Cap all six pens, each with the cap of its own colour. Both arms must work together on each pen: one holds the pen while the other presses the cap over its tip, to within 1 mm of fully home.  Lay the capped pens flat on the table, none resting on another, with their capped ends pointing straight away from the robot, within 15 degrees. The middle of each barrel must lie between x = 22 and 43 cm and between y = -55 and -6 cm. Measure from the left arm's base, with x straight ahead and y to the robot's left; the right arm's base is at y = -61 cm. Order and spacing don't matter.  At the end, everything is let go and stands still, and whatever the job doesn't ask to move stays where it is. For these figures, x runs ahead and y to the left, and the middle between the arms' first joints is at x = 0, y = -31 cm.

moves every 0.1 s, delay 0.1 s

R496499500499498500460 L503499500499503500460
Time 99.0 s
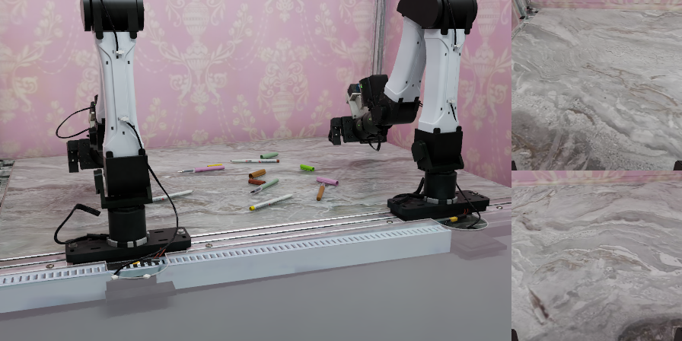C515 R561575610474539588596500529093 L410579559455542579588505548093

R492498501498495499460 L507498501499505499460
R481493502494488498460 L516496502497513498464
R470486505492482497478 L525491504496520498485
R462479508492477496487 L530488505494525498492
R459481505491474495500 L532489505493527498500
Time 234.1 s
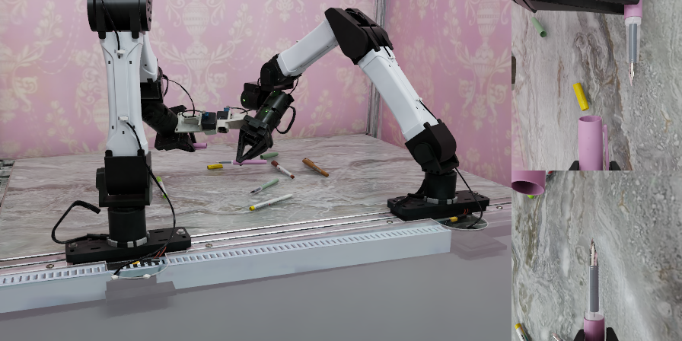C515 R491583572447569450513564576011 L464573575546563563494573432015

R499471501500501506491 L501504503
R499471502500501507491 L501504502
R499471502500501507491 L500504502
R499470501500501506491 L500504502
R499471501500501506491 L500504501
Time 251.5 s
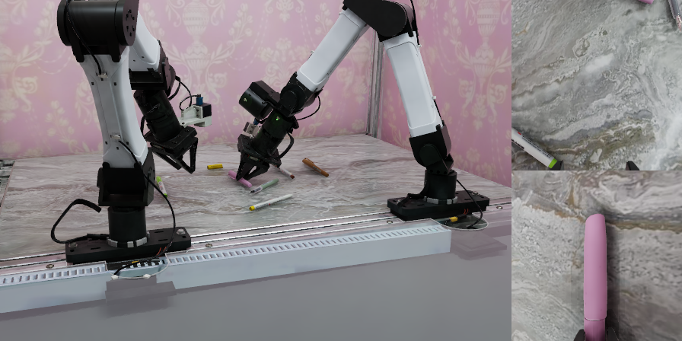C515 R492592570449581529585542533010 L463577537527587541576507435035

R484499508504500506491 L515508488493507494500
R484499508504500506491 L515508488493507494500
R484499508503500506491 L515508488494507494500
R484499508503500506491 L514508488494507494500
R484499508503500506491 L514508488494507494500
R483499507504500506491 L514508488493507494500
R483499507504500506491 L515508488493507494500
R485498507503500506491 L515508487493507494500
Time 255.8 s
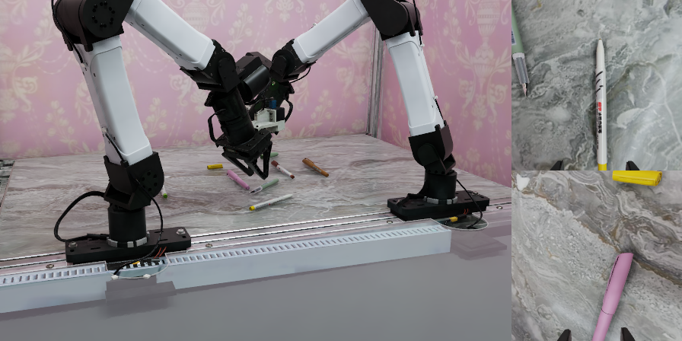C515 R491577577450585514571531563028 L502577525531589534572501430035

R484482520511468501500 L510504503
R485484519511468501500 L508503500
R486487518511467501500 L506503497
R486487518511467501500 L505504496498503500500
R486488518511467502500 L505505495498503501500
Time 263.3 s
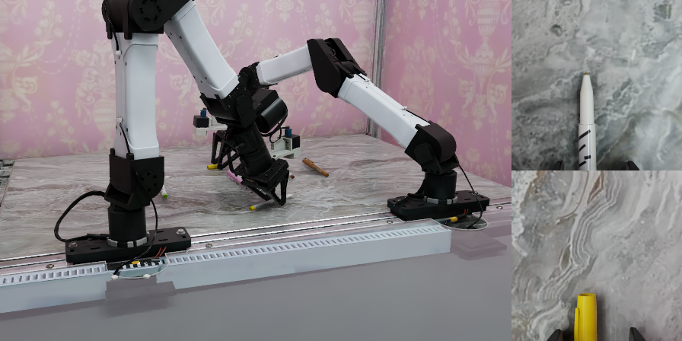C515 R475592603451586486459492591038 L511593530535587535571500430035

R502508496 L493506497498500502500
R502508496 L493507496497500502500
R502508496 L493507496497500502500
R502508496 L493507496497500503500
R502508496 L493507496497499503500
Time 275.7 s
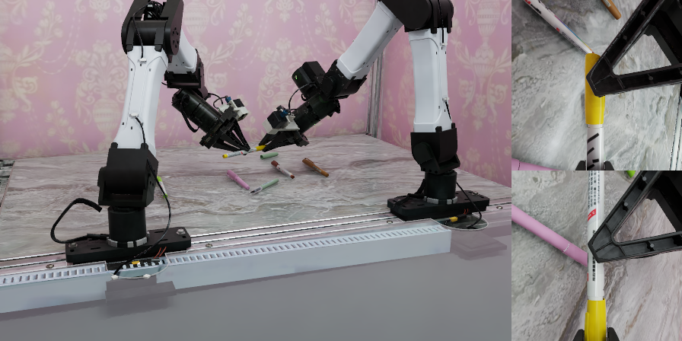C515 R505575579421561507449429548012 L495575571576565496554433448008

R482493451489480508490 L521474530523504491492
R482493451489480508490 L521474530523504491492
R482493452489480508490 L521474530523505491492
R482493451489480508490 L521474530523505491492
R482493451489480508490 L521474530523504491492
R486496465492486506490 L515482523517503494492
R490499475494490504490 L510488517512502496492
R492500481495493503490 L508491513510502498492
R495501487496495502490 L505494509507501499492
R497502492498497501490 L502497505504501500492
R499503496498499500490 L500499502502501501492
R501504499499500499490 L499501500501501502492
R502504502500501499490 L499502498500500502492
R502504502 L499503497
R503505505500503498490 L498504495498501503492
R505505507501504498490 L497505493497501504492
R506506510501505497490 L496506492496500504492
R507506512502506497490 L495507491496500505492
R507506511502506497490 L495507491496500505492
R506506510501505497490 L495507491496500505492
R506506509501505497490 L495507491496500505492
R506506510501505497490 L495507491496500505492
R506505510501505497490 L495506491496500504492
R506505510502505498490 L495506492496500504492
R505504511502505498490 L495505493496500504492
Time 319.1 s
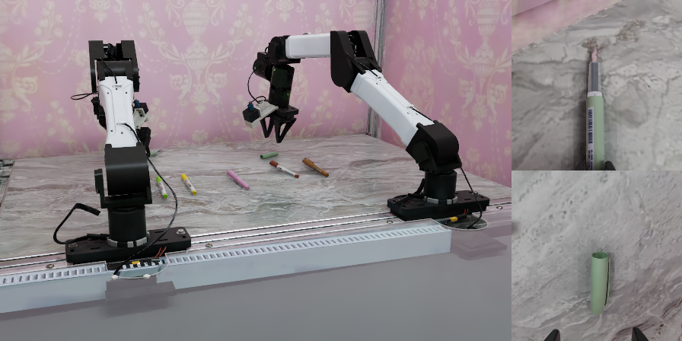C515 R513581628487598512431482571041 L425591628529566569595490470010

R500492500 L525445480508504494491
R500492500 L520445489509503495491
R500492500 L523443491511504495491
R500492500 L524441491512504494491
R500492500 L527438485512504493491
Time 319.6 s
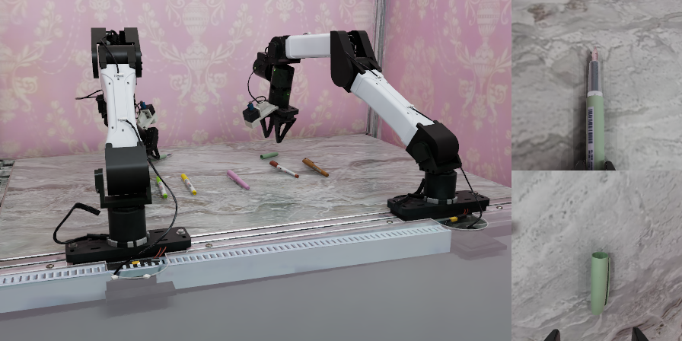C515 R513581628487598512431482571041 L434591617536568564593480468010

R500492500 L520438495513504495491
R500492500 L521437497514504495491
R500492500 L522438495515504494491
R500492500 L527441486513504492491
R500492500 L520441495514503495491
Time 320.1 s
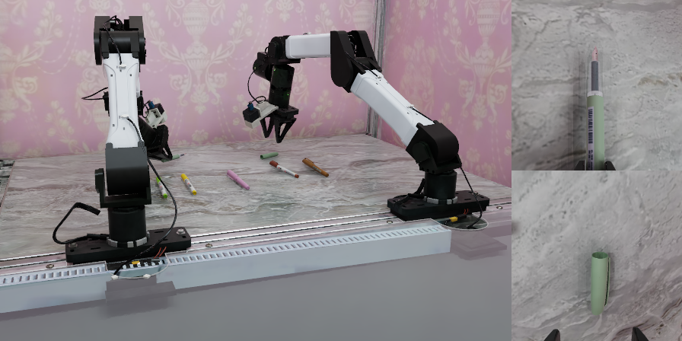C515 R513581628487598512431482571041 L445589607545567559589469467010

R500492500 L521440497515504494491
R500492500 L522442495515504494491
R500492500 L527445486513504492491
R500492500 L532446484513505491491
R500492500 L533446485513505491491
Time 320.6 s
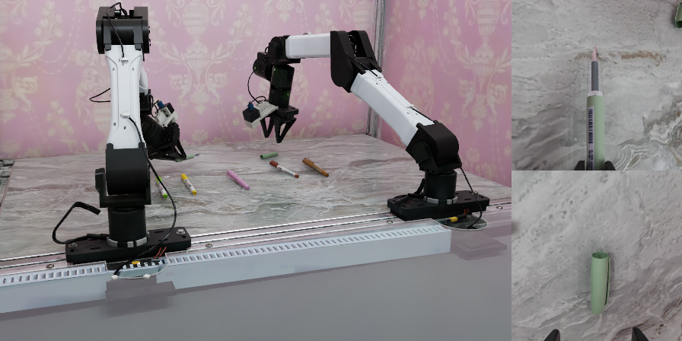C515 R513581628487598512431482571041 L455586597553565555585460466010

R500492500 L533447486513505490491
R500497501 L532450486512504490491
R500502502 L532452486512504490491
R500506504 L532453485512504490491
R500512505 L532455485512504489491
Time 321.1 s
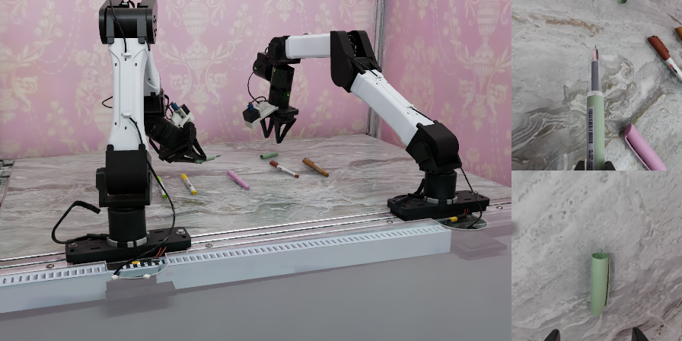C515 R513581628487598512431482571041 L469584584562561549578449465010

R499515507501501501500 L533456485512504489491
R499519507 L533457486512504489491
R497518507 L533459487512504489491
R497520505 L530459490512504489491
R497520503 L525459494512503490491
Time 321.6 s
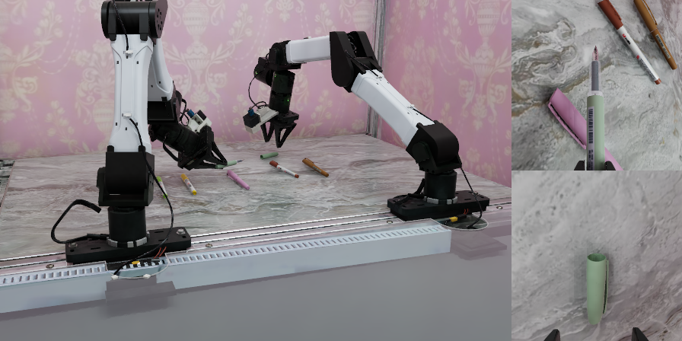C515 R513584630486598514432480571041 L483584571570557542571439465010

R498522501 L520459498513502491491
R499524500 L516459502514502492491
R499525499 L513460504514502493491
R499526499 L511461505514502493491
R500528499497500498500 L510461505514502494491
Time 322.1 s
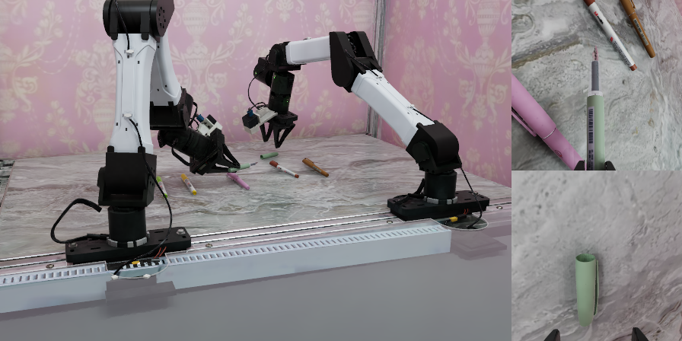C515 R512585632485598516433478571041 L490584565574554539566433466010

R500528498497500498500 L509461506514502494491
R500526498497500498500 L507461509515502495491
R500527498497500498500 L505461511515501495491
R500528498497500498500 L503462511515501496491
R500530498497501498500 L502462511515501496491
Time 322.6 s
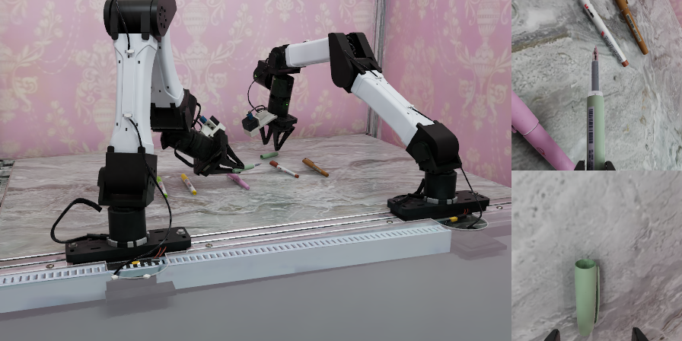C515 R512587632485598516433478571041 L492584564576553538565431467010

R500529497497500498500 L502462511515501496491
R500526497497500498500 L502462512516501496491
R500523498497500498500 L502462512516502496491
R500522498 L502462512516502497491
R500521498 L502462511515502497491
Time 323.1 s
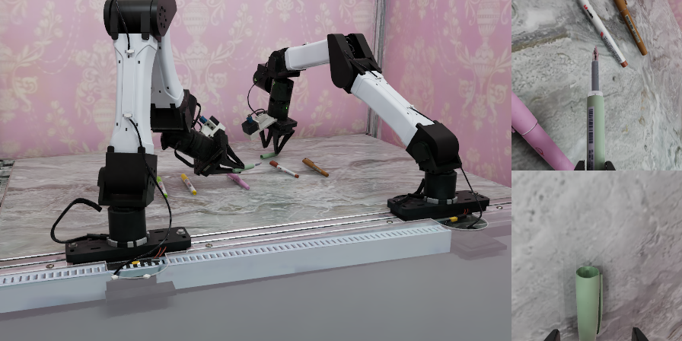C515 R512589632485598515432479571041 L492584564576552538564431467010

R500518498 L502463511515502497491
R500516498 L502463512515502497491
R499515498 L502463511515502497491
R500516499 L502463512515502497491
R500515499 L502463512515502497491
R500516498 L502463511515502497491
R500515498 L502463511515502497491
R500516498 L502463512515502497491
R500516499 L502463512515502497491
R500516499 L502463512515502497491
R500516498 L502463512515502497491
R500516498 L502463511515502497491
R500516498 L501466511514501497491
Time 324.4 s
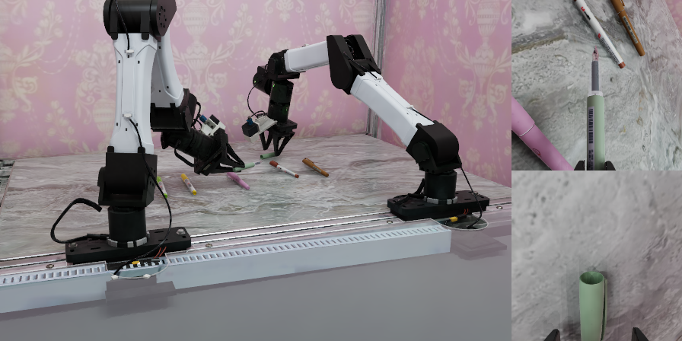C515 R512591632486598515432480571041 L492582564577551539564431466010

R500516498 L501474510512501498491
R500516498 L500483507508500499491
R500515498 L499486506507500499491
R500515498 L499486506507500499491
R500515498 L499486506506500499491
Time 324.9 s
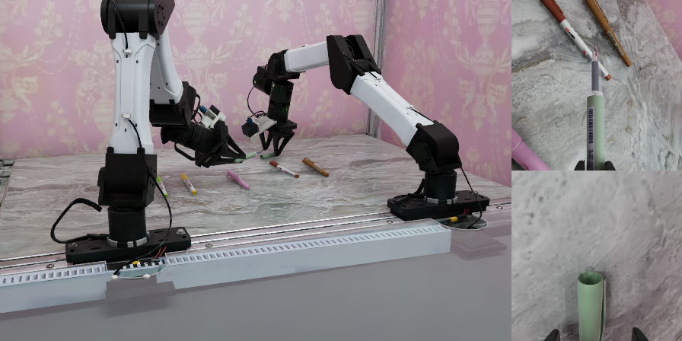C515 R512591632486598515432479571041 L493578565578548541562432461010

R500514498 L499487505506500499491
R500512498 L499487505506500499491
R500511498 L499487505506500499491
R500511498 L499487505506500499491
R500513499 L499487505506500499491
R500514498 L499487505506500499491
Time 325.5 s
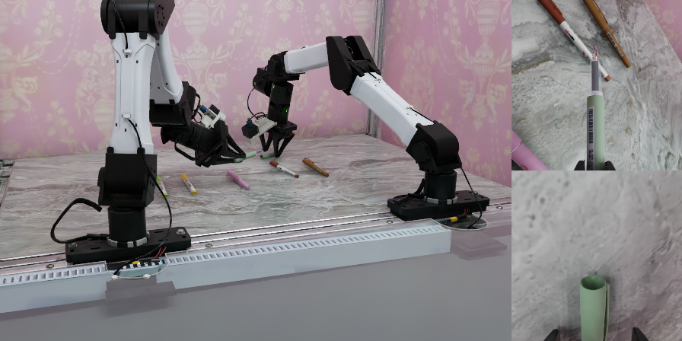C515 R512592632486598514432480571041 L493578565578547542562432461010

R500514498 L499488504505500499491
R500514498 L499491503504500500491
R500513498 L500495502
R500513498
R500513498
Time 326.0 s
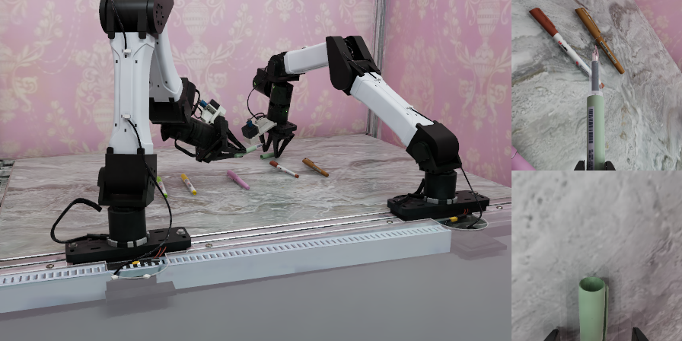C515 R512592632486598515432480571041 L493575566578545543562434458010

R500513498 L499499501
R500513498 L499499502
R500513498 L499499501
R500513498 L499499501
R500513498 L499499501
R500512498
R500510498
R500510498
R500510498
R500510498
R500510498
R500510498499500499460
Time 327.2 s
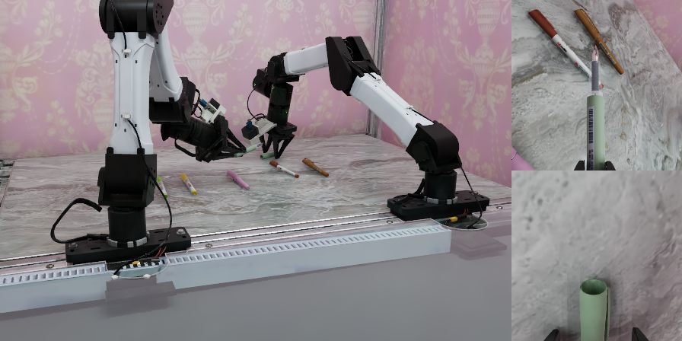C515 R512593632486598514432480571041 L493575566578545543562434457010

R500510498499500499460
R500509498499500499480
R501509497499500499488
R501509497499500499488
R501509497499500499488
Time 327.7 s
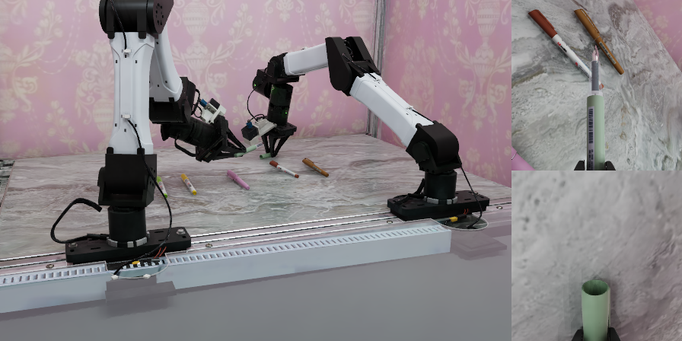C515 R512593632486598515432480571013 L493575566578545543562434457010

R501509498 L499500501499501501491
R502509498 L499500501497503502491
R503502496 L500500501496504503491
R503494494 L500499501495505503491
R505480492 L500502498495504502491
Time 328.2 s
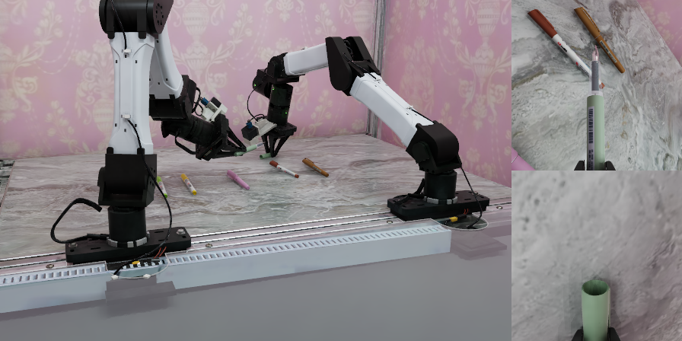C515 R512593632486598515432480571013 L493574567578547542562435456010

R508466489 L500504496495503501491
R508465490 L500505495496502500491
R508456487502500502490 L500503497497502499491
R506447488506499505490 L500501498498502499491
R506444480512497511490 L500501498498501498491
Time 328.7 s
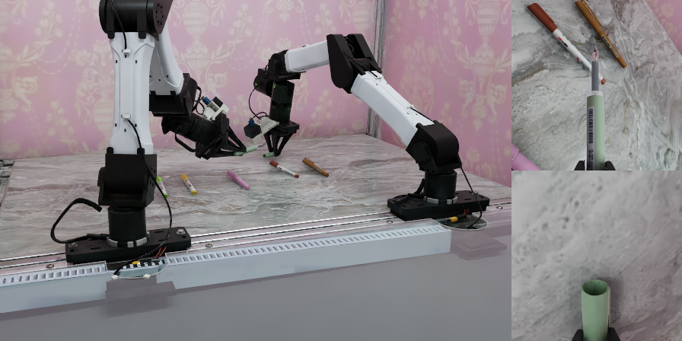C515 R515590628489599510432485572013 L493575567577550539563436456010

R502446477518495517490 L500501499498501498491
R500455474521493521490 L500501499498501498491
R492459481525492525490 L500500499498501498491
R486465485526491527490 L500500499498501498491
R485470484526491527490 L500500499498501498491
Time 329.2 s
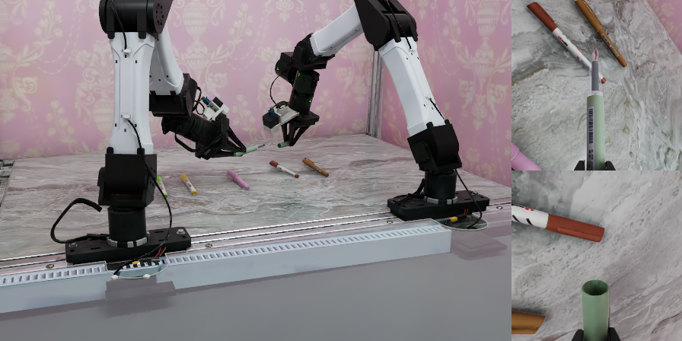C515 R523581613477595522432468566013 L493575567577550539563436456010

R484474482526490528490 L500500499498501498491
R483475483525491528490 L500500499498501498491
R481473493521492524490
R474470498518494519490
R471468499516495516490
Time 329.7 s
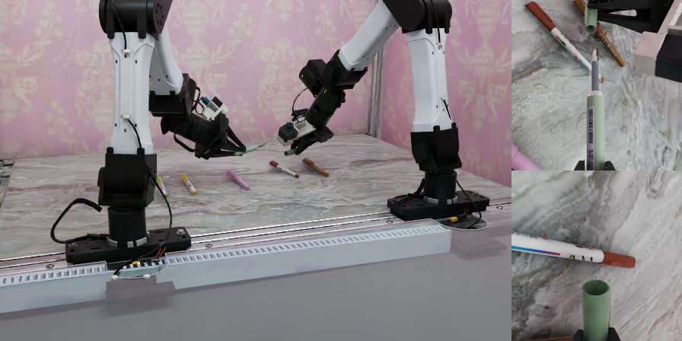C515 R526582601456582536437443553013 L493574566578549538562435456010

R474472493513496513490
R480476491509497511490 L500502500
R484478495508499510490 L500503500
R487479498507500509490 L500503500
R487479498506501508490 L500503500
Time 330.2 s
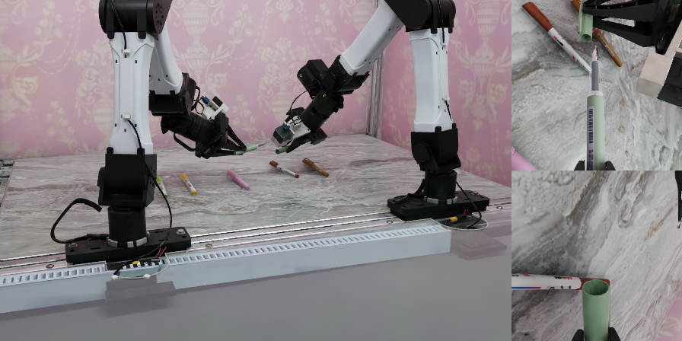C515 R520580597448576539439435545013 L493574566579549538561435456010

R487479498506501507490 L500503500
R487479497506501507490 L500503500
R488480497505501507490 L500503500
R490481499505501507490 L500503500
R492480502505501506490 L500503500
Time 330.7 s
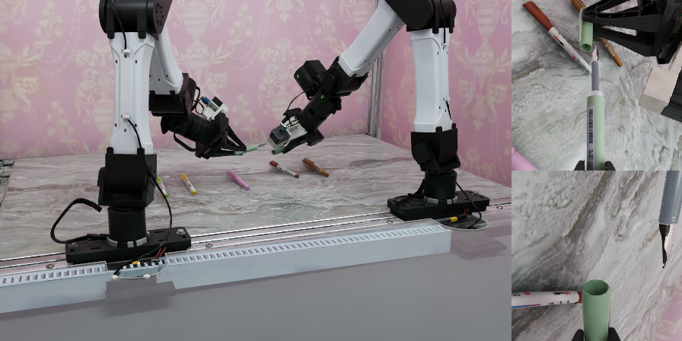C515 R518580595447575540440433544013 L493574566579549538561434456010

R493480503505501506490
R493480503505501506490
R493480503505501506490
R493480502505501506490
R493480502505501506490
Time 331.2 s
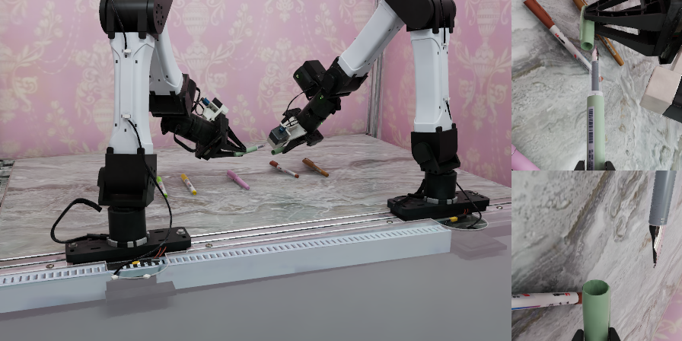C515 R517580595447574541440433544013 L493575566579549537561434457010

R493480502504501506490
R493481502504501506490
R493481502504500506490
R493481502504500506490
R493481502504500506490
R493481502504500506490
R493481502504500506490
R493481502504500506490
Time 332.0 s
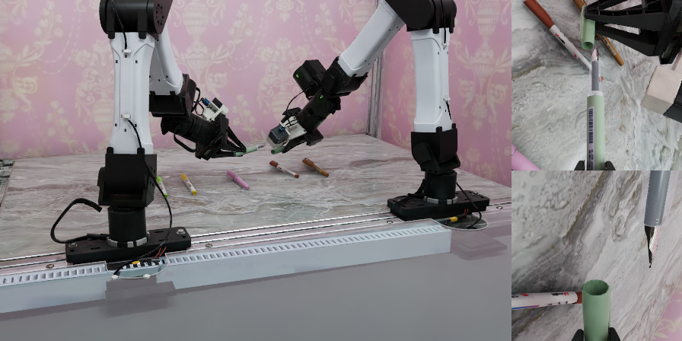C515 R517580595447574541440433544013 L493575566579549537561434457010

R493483502504500506490
R495489502503500504490
R497496500
hold
hold
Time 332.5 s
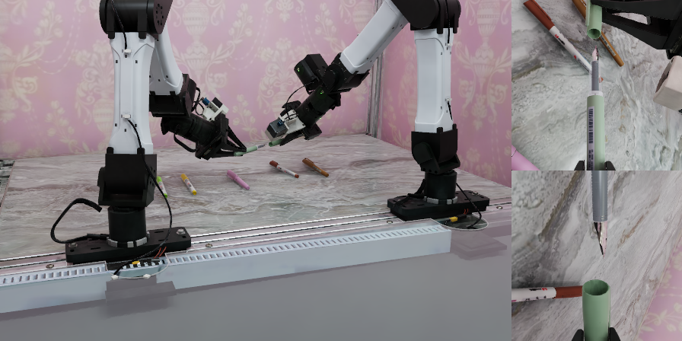C515 R516575595444570544443429542013 L493575566579549537561434456010

R496500496498502503490 L500500500498499500491
R493500492496505504490 L500500500497498499491
R492500491496504504490 L499500500497498499491
R493499493498504503490
R496498495500503502490
R496499495
